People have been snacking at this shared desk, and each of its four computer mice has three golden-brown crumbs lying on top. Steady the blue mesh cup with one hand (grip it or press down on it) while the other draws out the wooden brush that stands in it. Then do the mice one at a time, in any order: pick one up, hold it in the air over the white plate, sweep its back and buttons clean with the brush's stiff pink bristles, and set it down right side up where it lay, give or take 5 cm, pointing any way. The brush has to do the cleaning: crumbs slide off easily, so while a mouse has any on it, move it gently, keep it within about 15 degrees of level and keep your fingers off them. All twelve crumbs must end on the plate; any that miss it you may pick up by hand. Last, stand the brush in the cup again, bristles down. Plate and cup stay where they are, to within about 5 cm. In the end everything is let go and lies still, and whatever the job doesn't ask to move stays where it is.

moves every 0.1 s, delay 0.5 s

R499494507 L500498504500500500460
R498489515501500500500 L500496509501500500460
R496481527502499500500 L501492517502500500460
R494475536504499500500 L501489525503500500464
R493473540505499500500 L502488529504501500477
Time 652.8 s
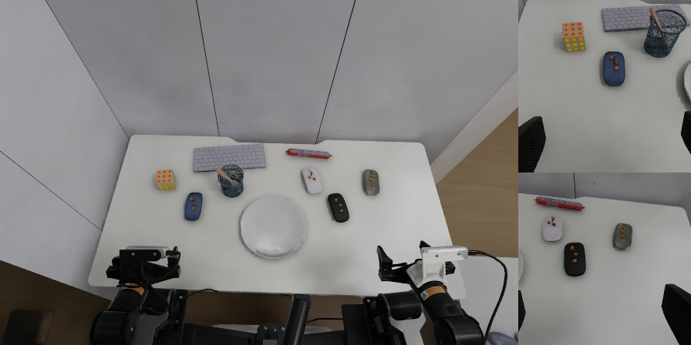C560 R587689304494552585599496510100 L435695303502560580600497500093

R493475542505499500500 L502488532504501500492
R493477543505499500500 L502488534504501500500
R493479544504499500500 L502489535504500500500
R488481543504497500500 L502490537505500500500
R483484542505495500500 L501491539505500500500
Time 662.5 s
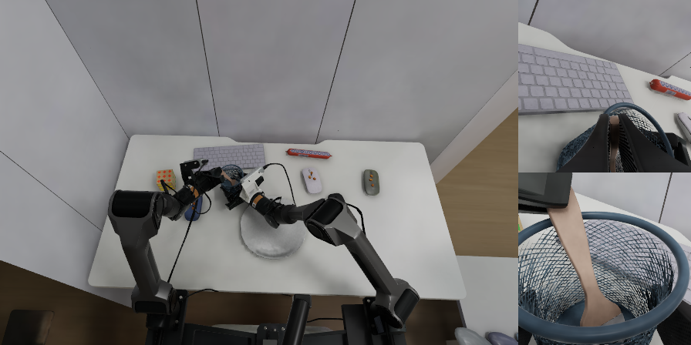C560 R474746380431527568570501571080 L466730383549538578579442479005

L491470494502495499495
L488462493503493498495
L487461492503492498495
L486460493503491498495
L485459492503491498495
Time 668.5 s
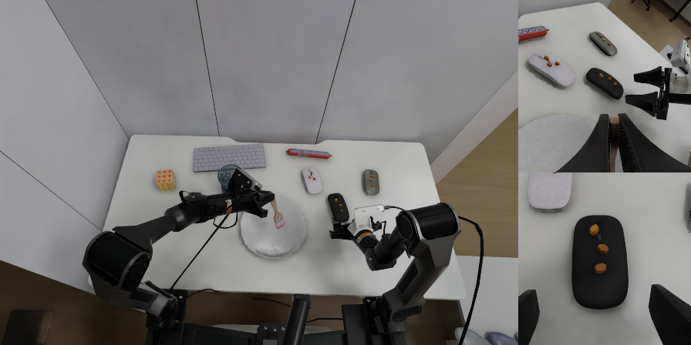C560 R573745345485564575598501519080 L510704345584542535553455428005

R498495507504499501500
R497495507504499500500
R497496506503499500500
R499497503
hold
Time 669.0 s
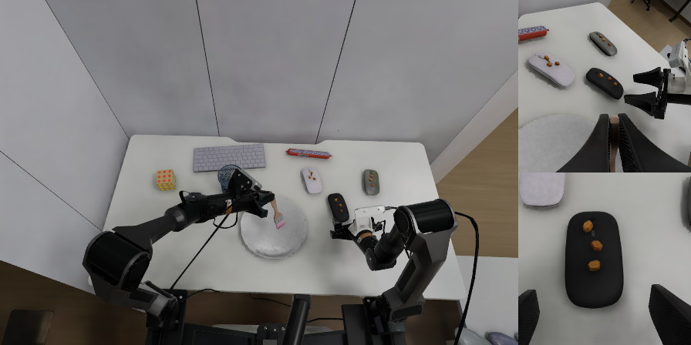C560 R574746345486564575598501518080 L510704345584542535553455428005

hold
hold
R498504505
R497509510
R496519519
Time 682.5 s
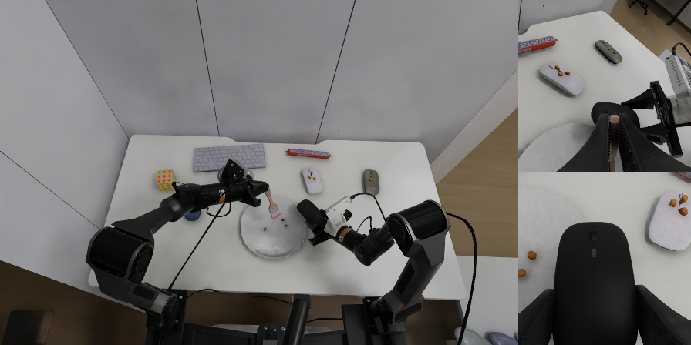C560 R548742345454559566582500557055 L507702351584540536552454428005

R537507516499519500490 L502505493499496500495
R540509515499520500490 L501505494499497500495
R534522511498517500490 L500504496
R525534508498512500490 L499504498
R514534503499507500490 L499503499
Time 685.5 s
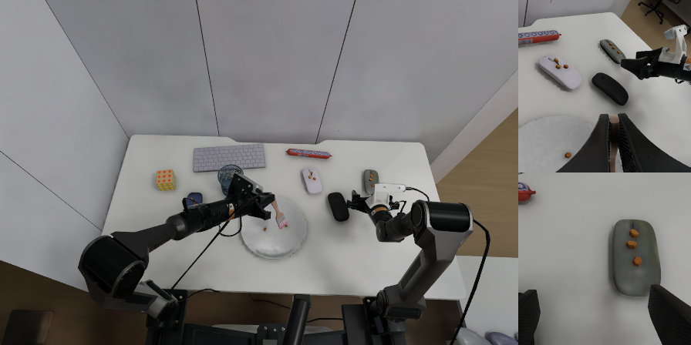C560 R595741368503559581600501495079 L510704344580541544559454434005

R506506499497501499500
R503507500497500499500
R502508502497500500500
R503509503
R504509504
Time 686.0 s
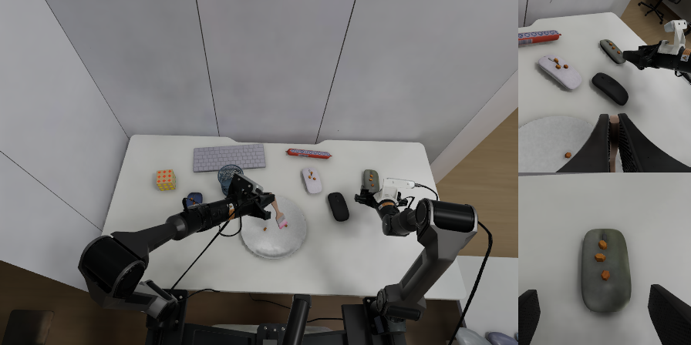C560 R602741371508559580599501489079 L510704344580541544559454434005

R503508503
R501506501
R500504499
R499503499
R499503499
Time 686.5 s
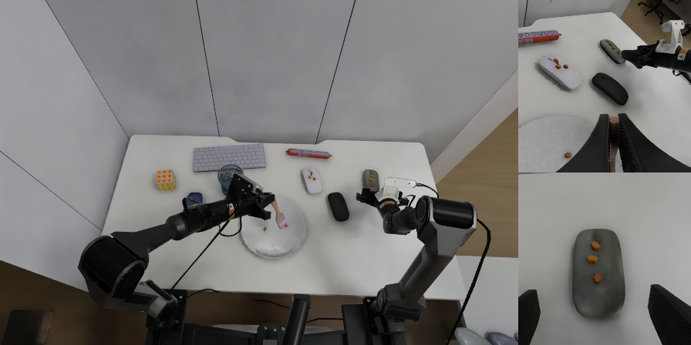C560 R604744373509560580599501488079 L510704344580541544559454434005

R499503499
R499503498
R500503498
R500502498
hold
hold
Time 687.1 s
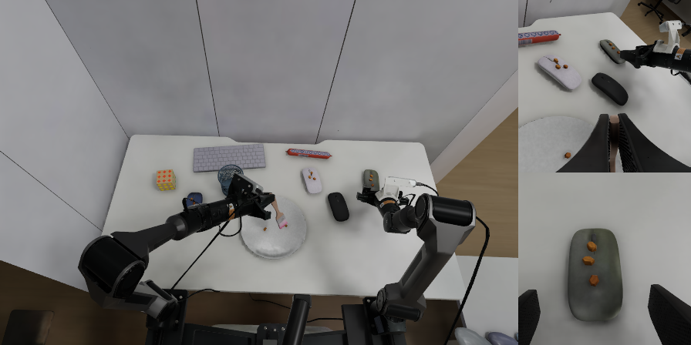C560 R604744373509560579599501489079 L510704344580541544559454434005

hold
hold
R501504506
R501509511
R502519519
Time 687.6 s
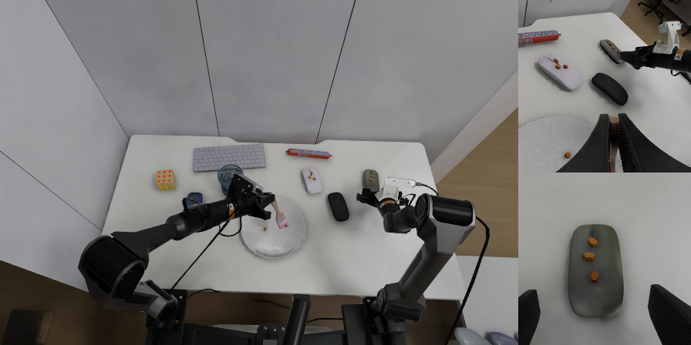C560 R604745372508561578599501489079 L510704344580541544559454434005

R503526524
R502523521
R501516516
R500507509503501499492
R500501506503501499492
R500497504502501499495
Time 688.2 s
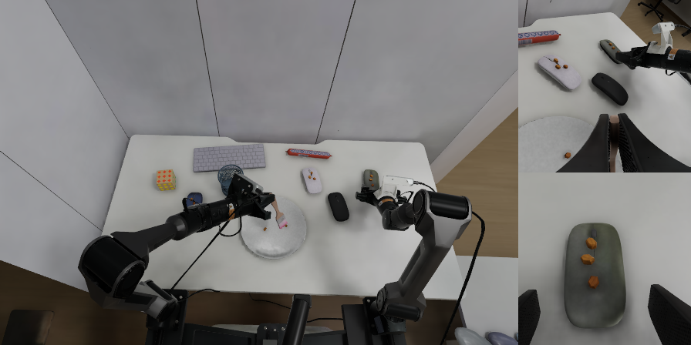C560 R604751377508563577599501489079 L510704344580541544559454434005

R499496503
R498497503
R498497502
R499497502502499499490
R500497502502500499490
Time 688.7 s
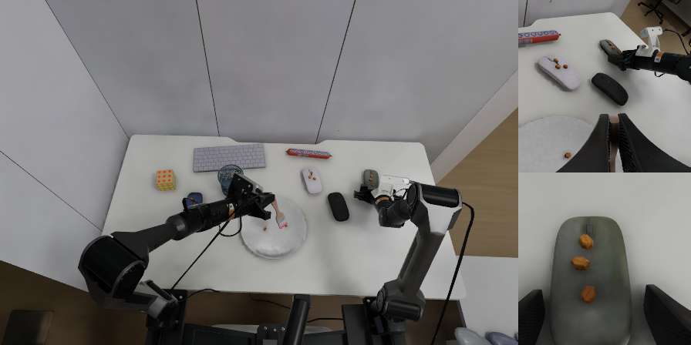C560 R605756380509563577599501488071 L510704344580541544559454434005

R500498501501500500495
hold
hold
hold
R500500500500500500460
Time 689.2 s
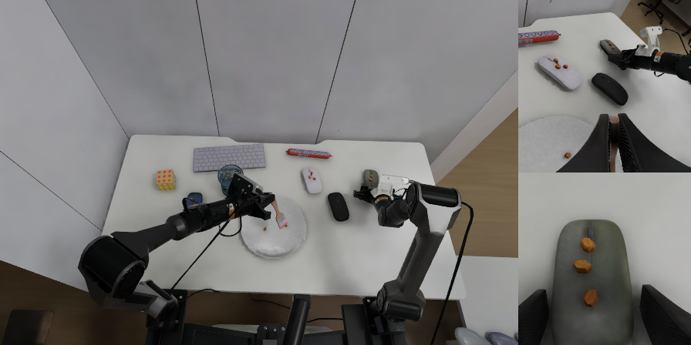C560 R605755381509561578599500488062 L510704344580541544559454434005

R500500500500500500460
R500500500500500500460
R500500500500500500460
R500500500500500500460
R500495500
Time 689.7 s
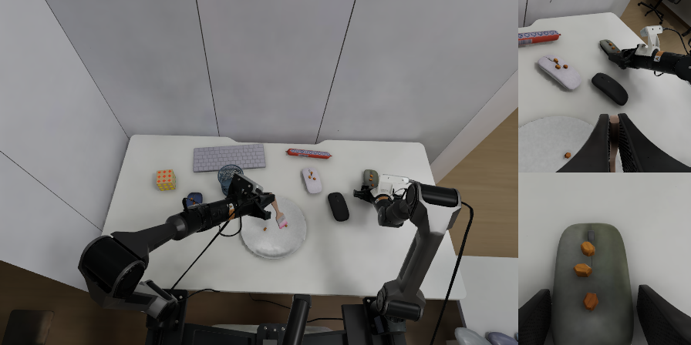C560 R605755381509561579599500488056 L510704344580541544559454434005

R500490500
R498478498
R495468497500498500490
R486470493500495500490
R478476489500492501490
R467487484499488501490
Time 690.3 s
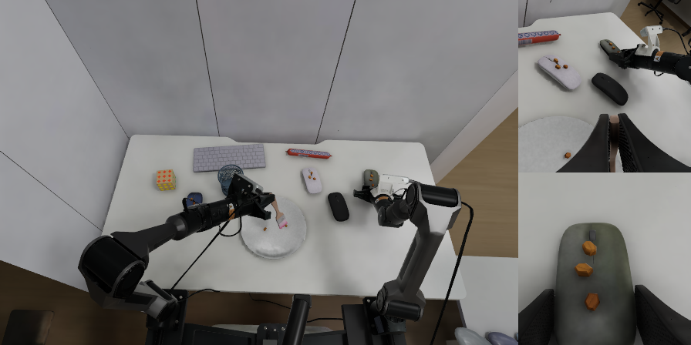C560 R605754381509561578599500488056 L510704344580541544559454434005

R461494481499486500490
R465497484500487500490
R464497484501486500490
R462494484502486500490
R458493482502484500490
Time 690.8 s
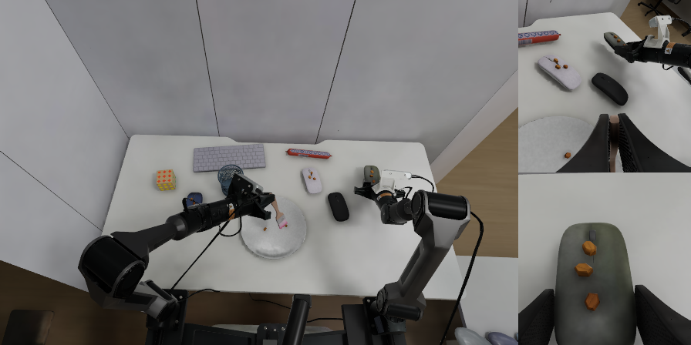C560 R600745378504561579600500495056 L510704344580541544559454434005

R468494487502488500490
R469494486503488500490
R466494484503488500490
R460494480503486500490
R468494485502488500490
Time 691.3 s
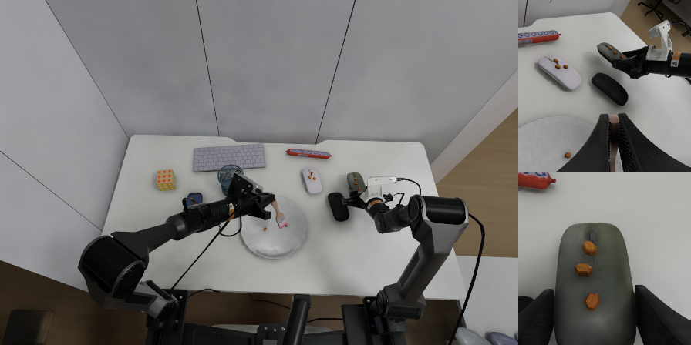C560 R583746370488563576599501515056 L510704344580541544559454434005

R469494485502488500490
R467494482503487500490
R462495478503486500490
R470495483503488500490
R471494482502489500490
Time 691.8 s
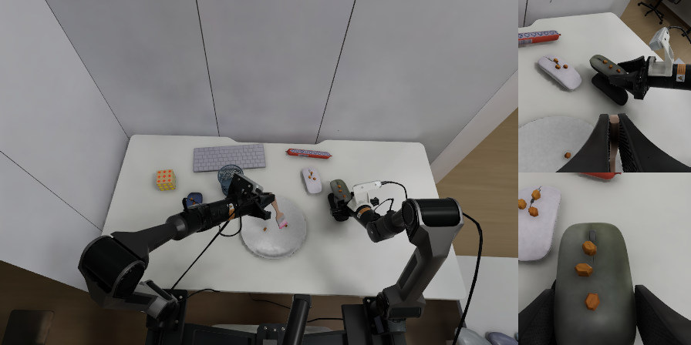C560 R571746364477563574596501529056 L510704344580541544559454434005

R469494480502488500490
R463495475502486500490
R472495481502490500490
R473495481503490501490
R472495479503489501490
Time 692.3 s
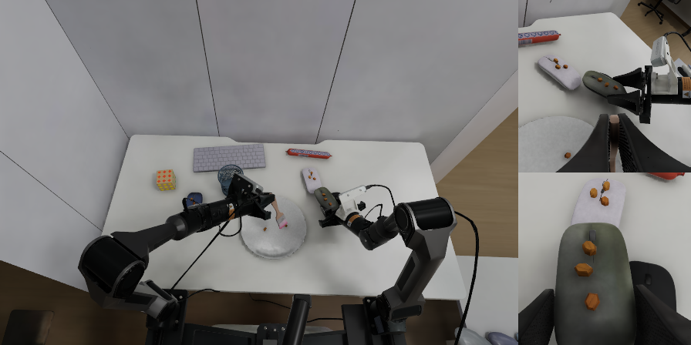C560 R559745356465563569590501544056 L510704344580541544559454434005

R467496474502487501490
R475497479502490500490
R476498478501490500490
R476498477501490501490
R474498475501489501490
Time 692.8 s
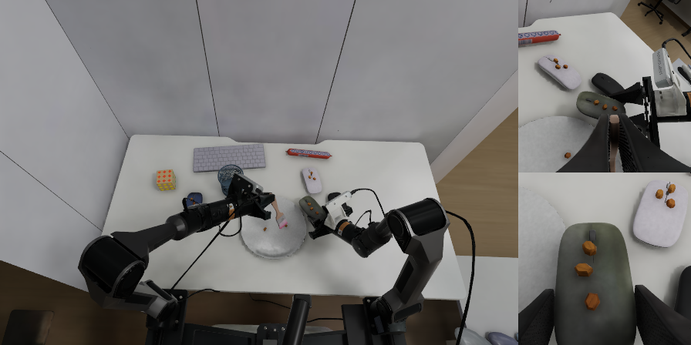C560 R544745346452562562580501560056 L510704344580541544559454434005

R479498479502491501490
R483499483501493500490
R486500485501494500490
R488501487501495500490
R491501489501496500490
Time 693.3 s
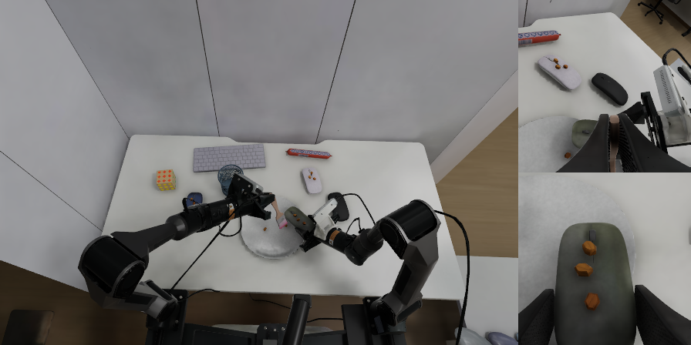C560 R533745337443562554569501572056 L510704344580541544559454434005

R493501490500496500490
R494501492500497500490
R494502492500497499490
R494502492500497499490
R495502492500497499490
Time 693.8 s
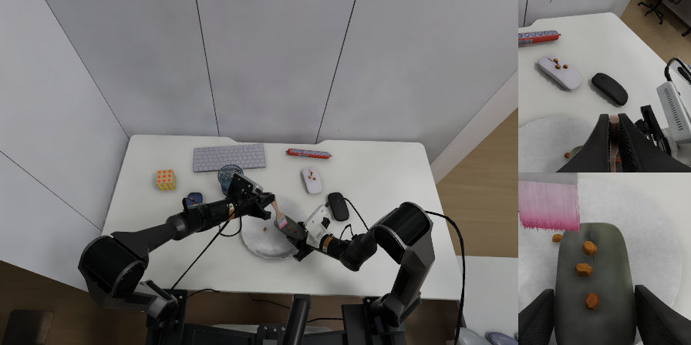C560 R528744332439561550564501577056 L510704344580541544559454434005

R497502495
R499502497
R500502498
R501502498
R501502499
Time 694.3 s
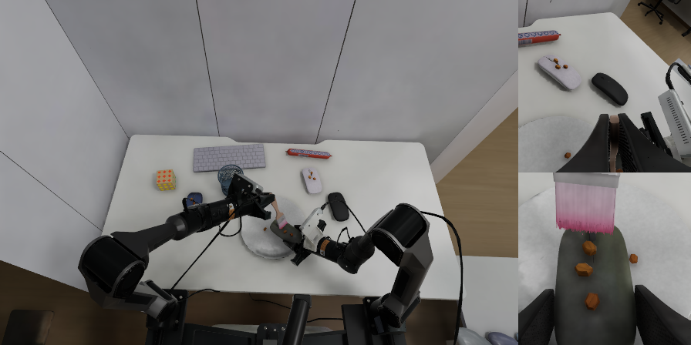C560 R525744329436561547560501580056 L510704344580541544559454434005

R501502499
R501502499
R501502499
hold
hold
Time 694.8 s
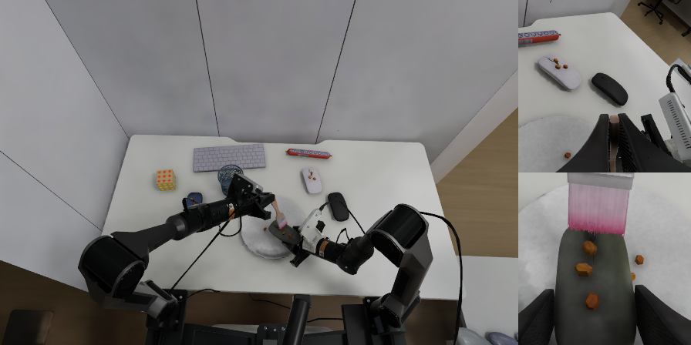C560 R524744328436561547560501580056 L510704344580541544559454434005

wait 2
L504504501501501500495
L509509502502501499495
L511516504
L512523504502500499496
L508522503
L504519502
L497510498501500500496
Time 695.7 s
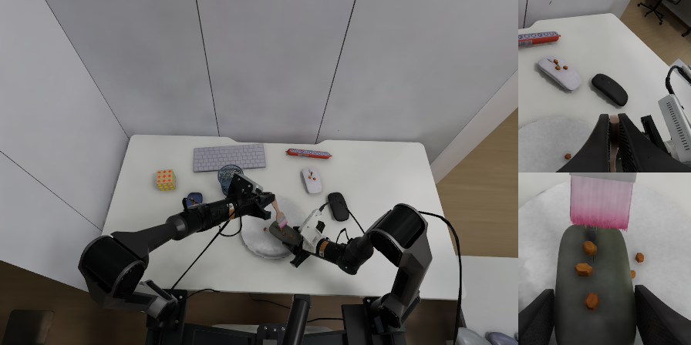C560 R525745328437562547560500580056 L511704345581539544559455433005

L491504493502500500495
L486504491
L484503491
L485503501500501499495
L486505511
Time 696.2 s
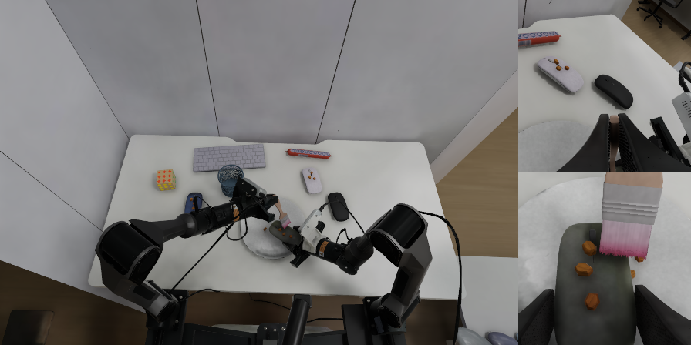C560 R525745328437562547560500580056 L513710346581537545558455432005

L486506515
L487508516
L488501515
L490494513501501500495
L499489504500502500495
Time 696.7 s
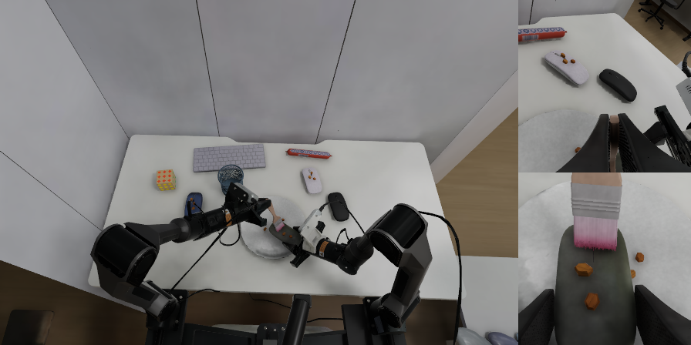C560 R525745328437562547560500580056 L506712345581537546559456432005

L507487496500502501496
L518489485
L526495476499500502495
L526499476
L525501475499498502496
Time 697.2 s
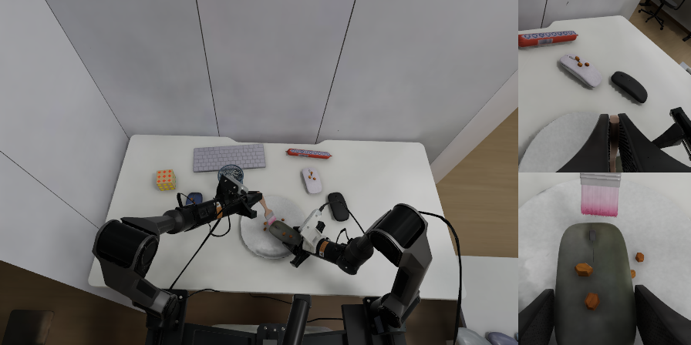C560 R525745328437562547560500580056 L501711350581536546558455432005

L527500475
L525499476
L520506482
L516513486499499501495
L510520492
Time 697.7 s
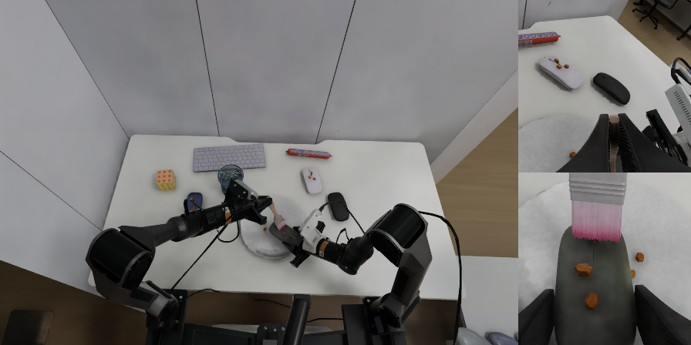C560 R525745328437562547560500580056 L511708342582536545557455431005

L507524495
L497515503
L489505508500500499496
L483500513
L481499514
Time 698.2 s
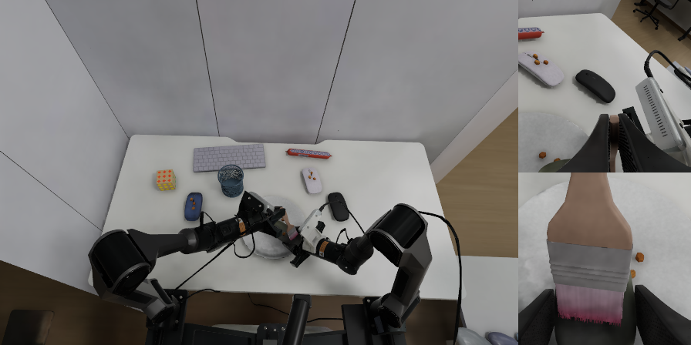C560 R525745328437562547560500580056 L519709334581537546559456432005

L482500515
L484501517500503501496
L485501517
L485502518
L486505517
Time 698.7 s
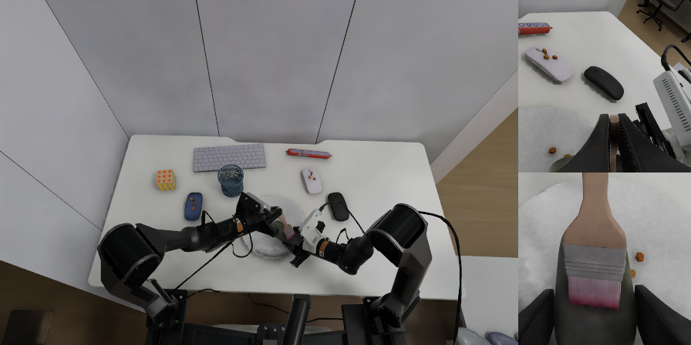C560 R525745328437562547560500580056 L513712339580536547560455434005

L485508518
L485506517
L485504517
L490487510499502501496
L494472505499501502496
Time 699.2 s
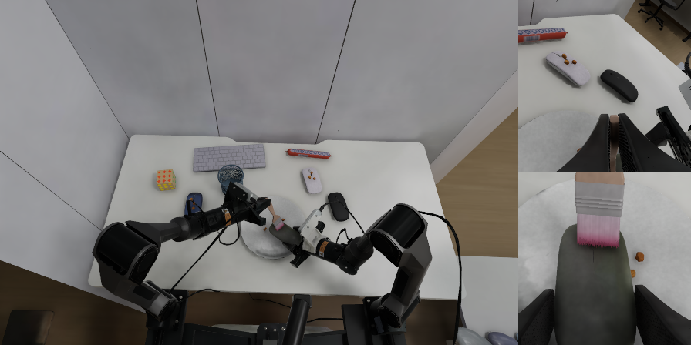C560 R525745328437562547560500580056 L505713347581537547559455433005

L498466499
L500469497
L500484498
L501494500
hold
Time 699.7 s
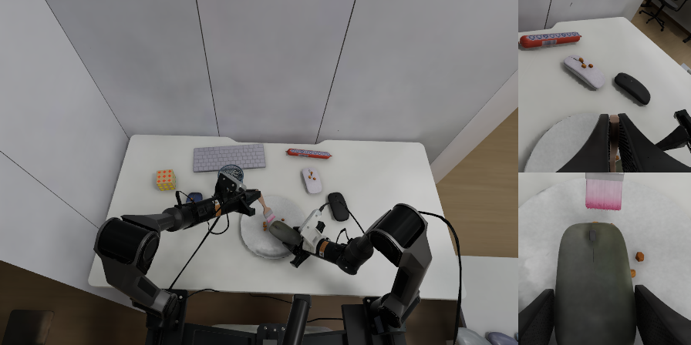C560 R525745328437562547560501580056 L500710352581536546558455433005

hold
hold
hold
hold
hold
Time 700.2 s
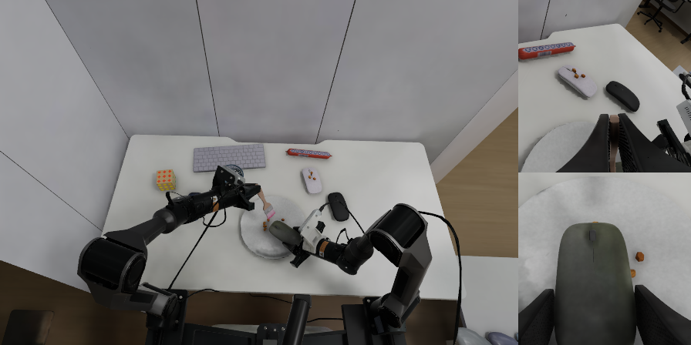C560 R525745328437562547560501580056 L500702351581537546559454433005

hold
hold
hold
R507499506500503501490
R514498512499506501490
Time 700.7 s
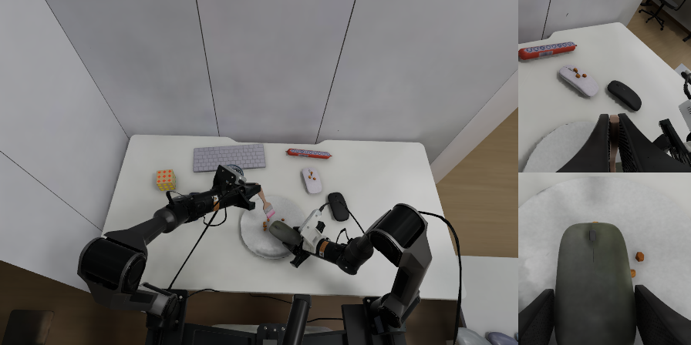C560 R525745328437562547560501580056 L500702351580538546559456433005

R522497523499510501490
R526495530500512501490
R528495534500513501490
R519496525500509501490
R521496525500509501490
R525496527501510501490 L500500499
R531496531501513501490
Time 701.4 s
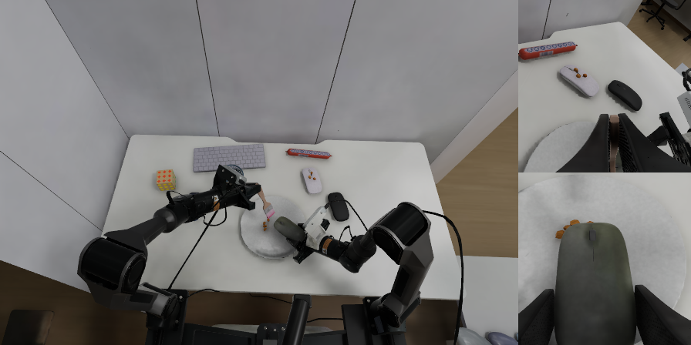C560 R532745335442562553568501573056 L500702351580538546559456433005

R523496524500510501490
R525497523500510501490 L501501499
R529499525499511500490 L501501498499498500496
R534500528499513500490 L502501498
R525500522499509500490
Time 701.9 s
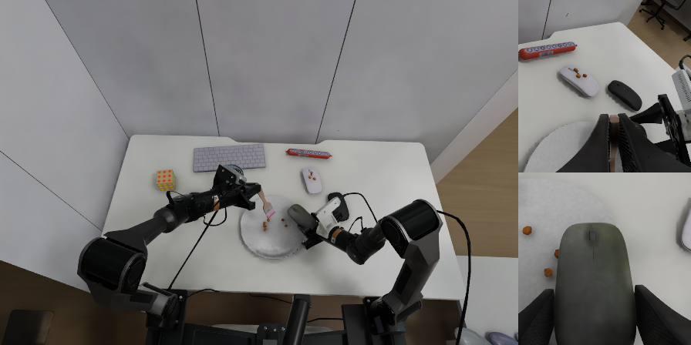C560 R543744345451562562579501561056 L500702351580538546559456433005

R526500521499509501490 L501503498499497500496
R530500522499510501490 L501503497499496500495
R536501525499513500490 L501503496499495500495
R528502518499510500490 L500503498499496500495
R529503518499510500490 L501504498499496500495
